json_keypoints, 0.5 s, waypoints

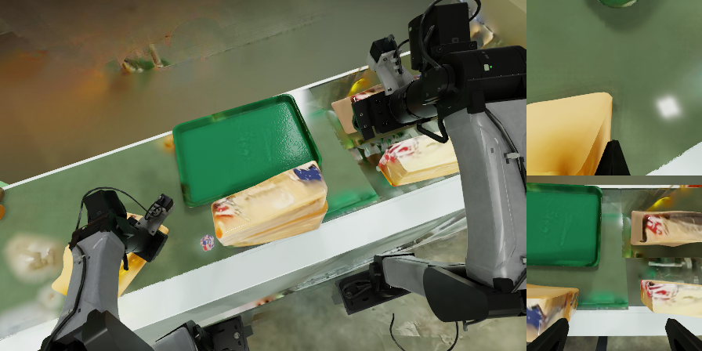R 278 -276 307, 49 -2 -87, 0 -100 2, 92. L 272 277 61, 22 -4 -97, -71 -69 -13, 0. Camera 3 2 770, 44 -5 -90, -30 -95 -9
{"right": {"points": [218.3, -274.4, 411.6, 277.3, -220.4, 306.1, 277.9, -332.4, 308.6]}, "left": {"points": [245.7, 282.7, 178.1, 264.8, 270.5, 59.8, 279.1, 284.3, 62.4]}}

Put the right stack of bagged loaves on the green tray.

{"right": {"points": [218.2, -274.3, 411.6, 277.3, -220.4, 306.1, 277.9, -332.3, 308.6]}, "left": {"points": [305.5, 316.7, 178.6, 333.0, 309.6, 61.6, 342.6, 327.0, 64.5]}}
